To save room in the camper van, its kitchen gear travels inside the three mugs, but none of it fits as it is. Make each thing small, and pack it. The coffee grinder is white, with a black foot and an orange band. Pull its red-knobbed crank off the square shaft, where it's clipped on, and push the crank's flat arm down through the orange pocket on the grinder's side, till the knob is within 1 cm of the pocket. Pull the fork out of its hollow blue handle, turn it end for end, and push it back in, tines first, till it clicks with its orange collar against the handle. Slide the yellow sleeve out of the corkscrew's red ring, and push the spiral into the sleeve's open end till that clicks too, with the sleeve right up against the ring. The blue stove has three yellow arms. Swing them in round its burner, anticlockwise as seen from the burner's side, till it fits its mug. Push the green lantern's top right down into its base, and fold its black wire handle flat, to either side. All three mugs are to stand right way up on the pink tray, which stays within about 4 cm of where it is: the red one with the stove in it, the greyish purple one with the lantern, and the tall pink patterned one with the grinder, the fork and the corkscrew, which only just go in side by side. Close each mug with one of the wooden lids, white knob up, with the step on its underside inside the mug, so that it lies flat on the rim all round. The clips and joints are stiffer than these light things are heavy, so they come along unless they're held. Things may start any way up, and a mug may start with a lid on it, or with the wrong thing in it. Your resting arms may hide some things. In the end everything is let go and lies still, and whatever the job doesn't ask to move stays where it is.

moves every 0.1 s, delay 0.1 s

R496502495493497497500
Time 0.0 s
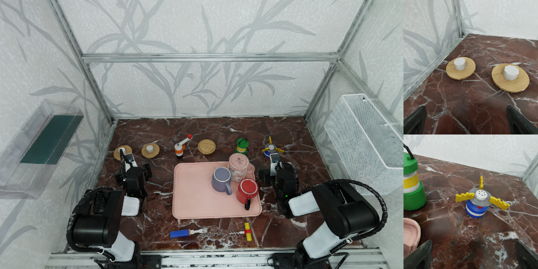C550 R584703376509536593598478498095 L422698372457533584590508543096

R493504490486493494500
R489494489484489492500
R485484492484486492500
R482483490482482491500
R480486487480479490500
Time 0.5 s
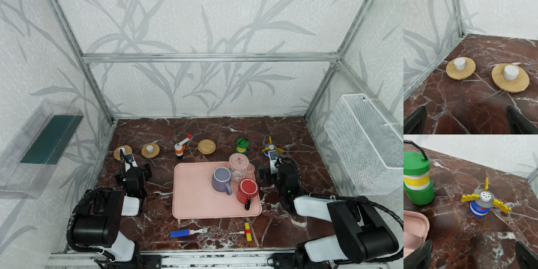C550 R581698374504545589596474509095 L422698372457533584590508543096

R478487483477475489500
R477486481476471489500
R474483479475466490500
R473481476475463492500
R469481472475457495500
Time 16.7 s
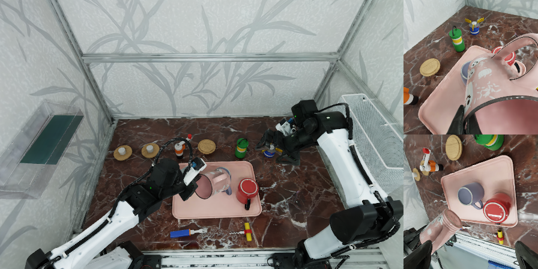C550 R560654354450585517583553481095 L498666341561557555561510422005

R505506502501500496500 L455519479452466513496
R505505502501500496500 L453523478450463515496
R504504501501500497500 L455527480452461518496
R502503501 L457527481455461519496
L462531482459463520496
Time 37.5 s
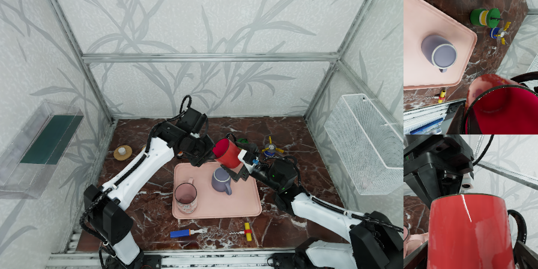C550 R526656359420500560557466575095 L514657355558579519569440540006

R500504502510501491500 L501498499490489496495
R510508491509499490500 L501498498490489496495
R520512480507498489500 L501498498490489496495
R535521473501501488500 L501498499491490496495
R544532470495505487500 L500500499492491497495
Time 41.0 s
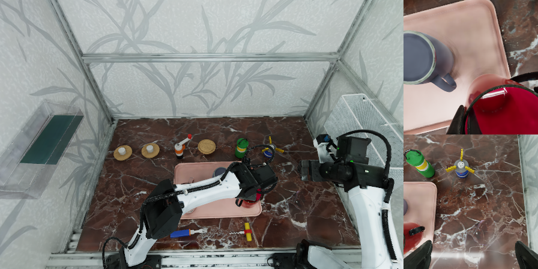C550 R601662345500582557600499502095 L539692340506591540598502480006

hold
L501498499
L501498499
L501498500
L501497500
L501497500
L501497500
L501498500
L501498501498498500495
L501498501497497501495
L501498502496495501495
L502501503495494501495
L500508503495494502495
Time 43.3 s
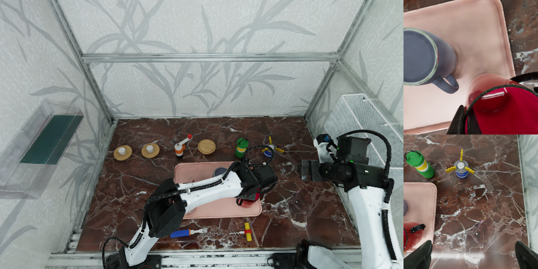C550 R601661345500582558600499501095 L538694341503592539598504483006

L501521500496498501495
L501517500497498501495
L501515500497498500495
L501515500497498501495
L500515499496498501495
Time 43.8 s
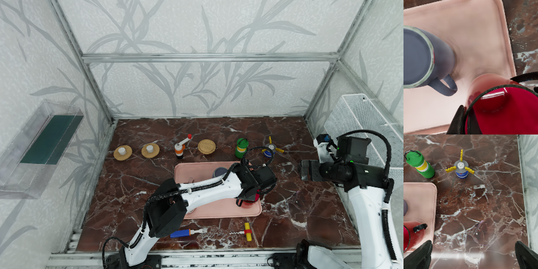C550 R601661345500582558600499501095 L538696341504592539598503483006

L500514499496498501495
L500512500497498501495
L500508500
L501502500
hold
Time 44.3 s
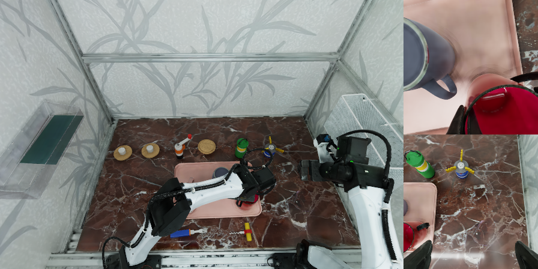C550 R601661345500582558600499501095 L538700341501593537599505485006

L501498500
hold
L501498500
L501498500
L501498500
L501498500
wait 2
L501498500500500500540
L501498500500500500540
L499500500500500500540
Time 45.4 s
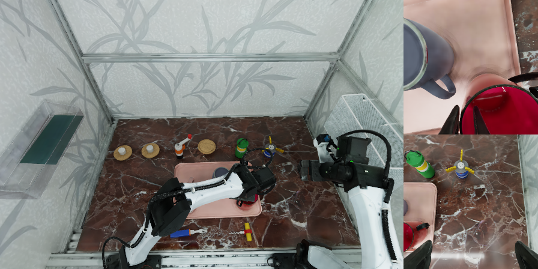C550 R601661345500582558600499501095 L538699341502593536599504485017

L495506498499501503540
L493507497498501504540
L493507497498501504526
L493507497498501503510
L494507497499501503500
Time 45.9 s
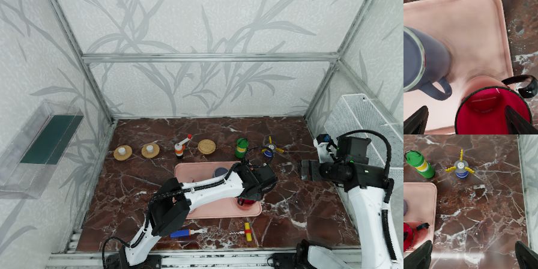C550 R601661345500582558600499501095 L540698342504593538599501485094

L495505498
hold
hold
L493486492497499503500
L487473483494498505500
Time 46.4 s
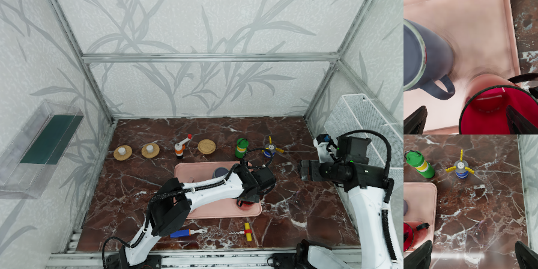C550 R601661345500582558600499501095 L538699341502593536599504485095

L488465484482489497500
L493463488471480488500
L482476504461469484500
L469491518454462484500
L461507525449459484500
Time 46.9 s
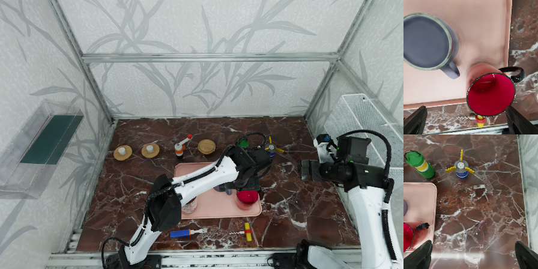C550 R601661345500582558600499501095 L534686342509599514599490504095

L463512524447458483500
L472507524451459480500
L480500527455459477500
L489499526460462476500
L495500526463464476500
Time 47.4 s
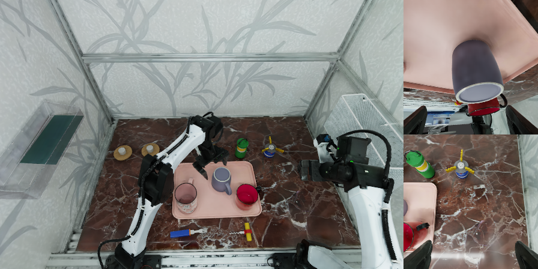C550 R601661345500582558600499501095 L517690359531592476581488558095

L508507509471473482500
L519513495478482487500
L523510488485490491500
L521500491492495493500
L516490498497497493500
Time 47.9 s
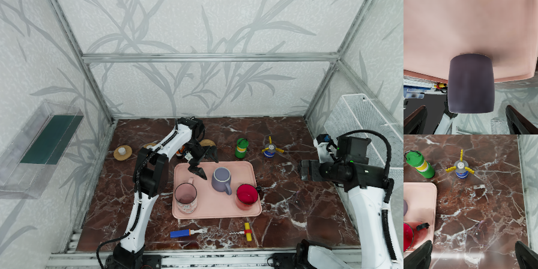C550 R601661345500582558600499501095 L514696365556574463554501584095

L511490498498498495500
L508491497497498496500
L507491497497498496500
L506492497498499497500
L505494497
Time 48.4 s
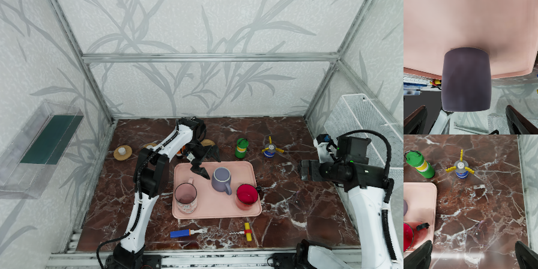C550 R601661345500582558600499501095 L516695365559571463553501585095

L503495498
L502496499
L500497500
L499497500
L499497501
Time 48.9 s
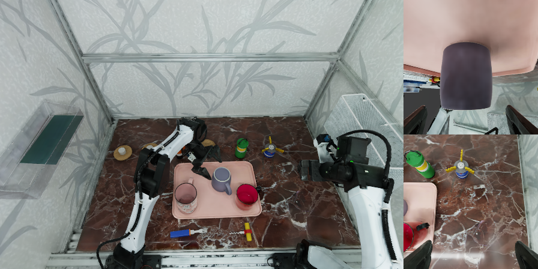C550 R601661345500582558600499501095 L517695364560570462552501585095

L499497500
hold
hold
hold
hold
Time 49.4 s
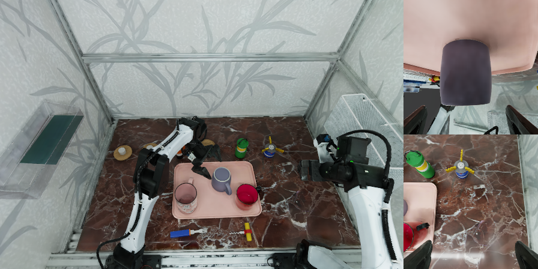C550 R601661345500582558600499501095 L517694364561570463552500585095

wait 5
L508509499500499500500
L514515497501498499500
L515515497
L516513496
L515508498502499499500
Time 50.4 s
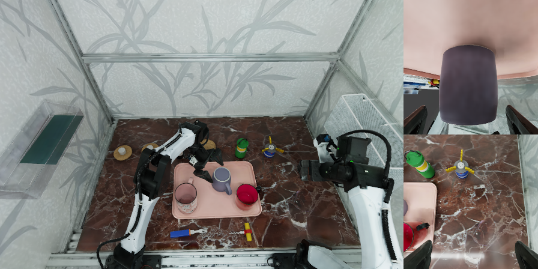C550 R601661345500582558600499501095 L520698362560570462552501585095

L512507498
L510507497500499499500
L508506497
L507506497
L508504498500500500500
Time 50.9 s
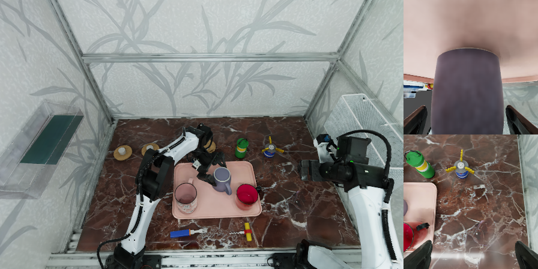C550 R601661345500582558600499501095 L523701360560570462552501585095

L509504497
L509504498
L507504499
L504504500
L502504501
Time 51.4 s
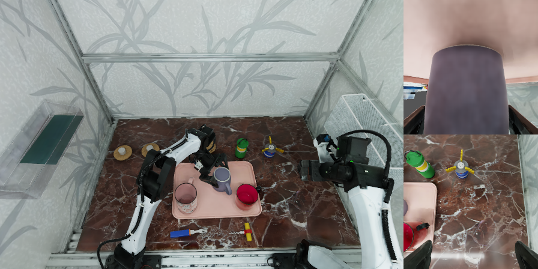C550 R601661345500582558600499501095 L525702359560570462553501585095

L501503501
L501503501
L501503501
L501503501
L501503500
L501503500
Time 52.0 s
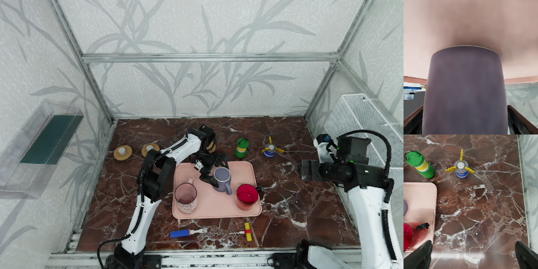C550 R601661345500582558600499501095 L525703359561570463552501585095

L500503499
L500503499
L500503499
L500502499
L500502499
R500500500500500500460 L500502499499500500460
R500500500500500500460 L500502499499500500460
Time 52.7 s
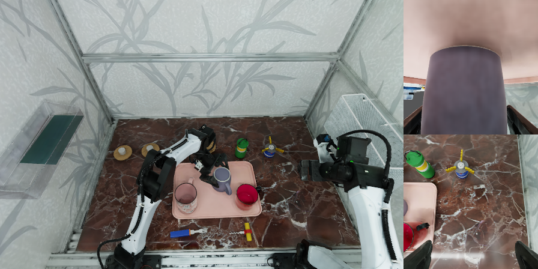C550 R601661345500582558600499501086 L525703359561570463552501585089

R500500500500500500460 L500502500499500500460
R500500500500500500474 L500502500499500500460
R500500500500500500482 L500502500499500500460
R500500500500500500495
hold
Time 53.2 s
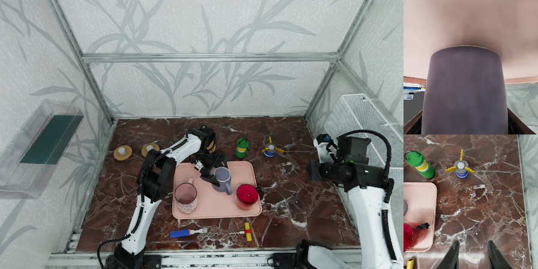C550 R601661345500582558600499501031 L525703359561570463552501585083

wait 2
L497487495497500501490
L495471491495500503490
L500453501511507494490
L507437513529515483490
L508432515546523475490
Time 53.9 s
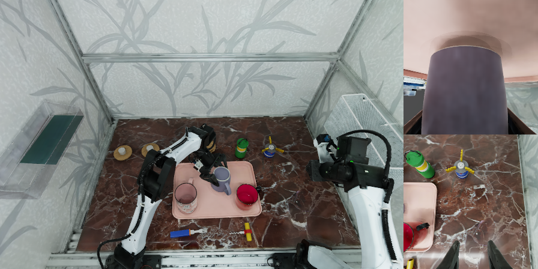C550 R601661345500582558600499501031 L525700358559571461554502584083

L507423514557527470490
L504422511564529468490
L503426511568530469490
L504436513571531471490
L504442515573530473490
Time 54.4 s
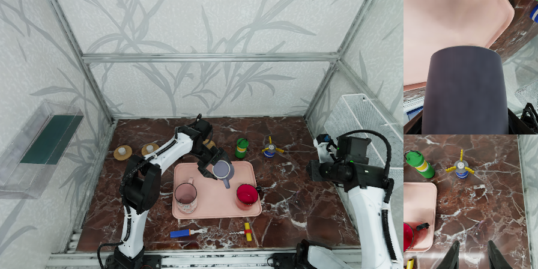C550 R601661345500582558600499501031 L524685358569569479569447550083

R480494502499500508500 L503443518576529475490
R460487504499500516500 L503440519579528475490
R440476507498497525500 L502435521582526477490
R431466510497495530500 L502432521585525477490
R426460510493493535500 L501431521586523479490
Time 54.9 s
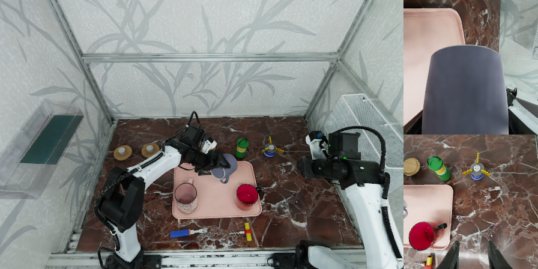C550 R589658347487581557599512506031 L522680356579561498559422479083

R422459508490491538500 L501430520588521480490
R420459506484490541500 L500432518586518482490
R419459504481488542500 L499432516584516484490
R419462506477486540500 L498433514579513485490
R419465507475485538500 L496434513574510486490
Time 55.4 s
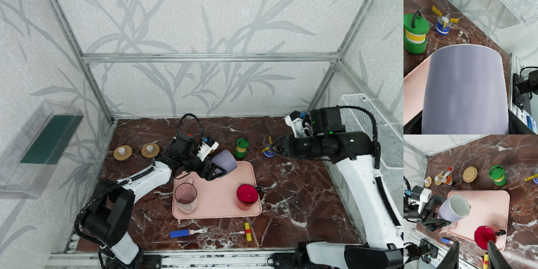C550 R563643353450573546586550514031 L520678357587547514539450423083

R423481509475486532500 L496437512568508487490
R427495510477487526500 L496438510563507488490
R441508504483490517500 L498438510552505488490
R452510502490494511500 L499437509541503488490
R471503500496497508500 L500438508533502488490
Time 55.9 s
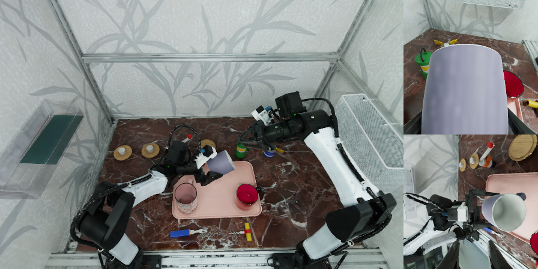C550 R533641358421560515561579506031 L518677359591533524527497404083

R484499500499499505500 L500441506528501489490
R493495502500499504500 L499444505524501490490
R495495501501499503500 L499446504523501490490
R496496499500499503500 L500449504521501490490
R496496499500499503500 L501459503517501491490
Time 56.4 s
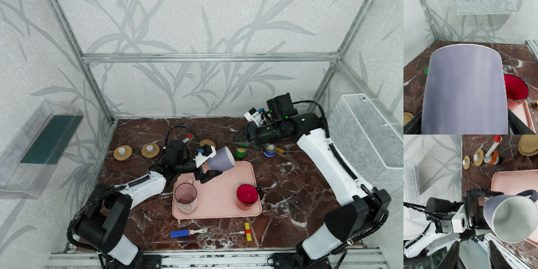C550 R529642359419557513558581504031 L518671360592527527526509404083

R496497498 L502472503512500494490
R497498498 L502483504508500496490
R498500498 L501489504505499497490
L501493503503499498490
L501496503
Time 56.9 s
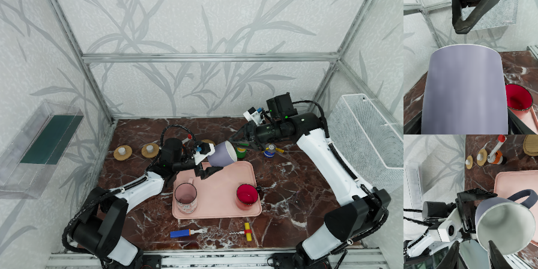C550 R528641359418555512556583505031 L518663360594518528525518405083

L500499502
hold
hold
hold
hold
L500501502
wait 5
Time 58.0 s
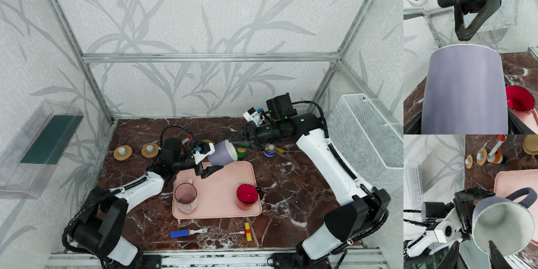C550 R528642358418555512556583504031 L518662360594517529526520405083

hold
hold
hold
hold
hold
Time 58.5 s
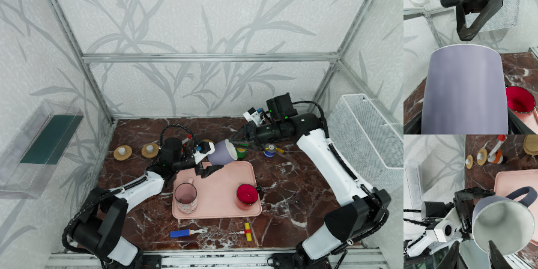C550 R528641358418555512556583505031 L518662361594517529526520406083

R493504502502499500500
R487507504503499500500
R484508505504499500500
R486507508504500500500
R492505509504502500500
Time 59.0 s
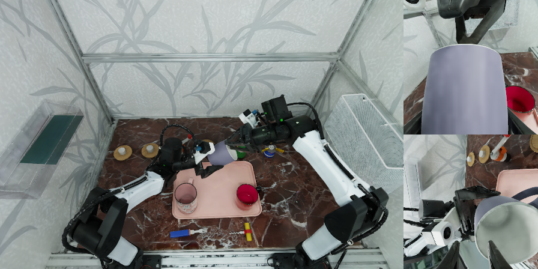C550 R524643357417555510555583508031 L518662361594517529526520405083

R494505509502502500500
R495507507
R494506506
R493508505
R493508505
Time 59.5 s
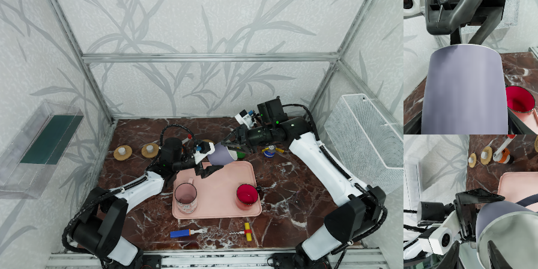C550 R521645358416554511554583509031 L518662361594517529526520405083

R495507506
R497505506
R499504506
R500503506
R500503505
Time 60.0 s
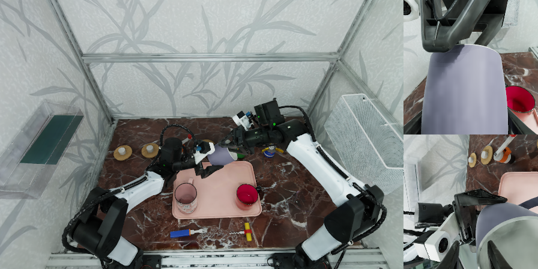C550 R519646358416553511554583509031 L518662361594517529526520405083

R500503505
R501503505
R501503504
R500503503
R500502502
